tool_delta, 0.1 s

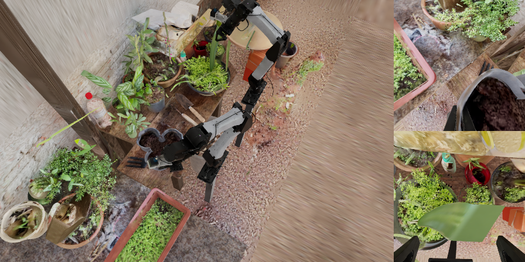R 132 1047 1152, -42 88 21, 47 2 88, 95. L -152 1085 403, -67 74 -13, -34 -14 93, 7. Camera 1361, 0 88 47, 100 0 0

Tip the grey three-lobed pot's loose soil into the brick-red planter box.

R500500500 L501430481526497479493
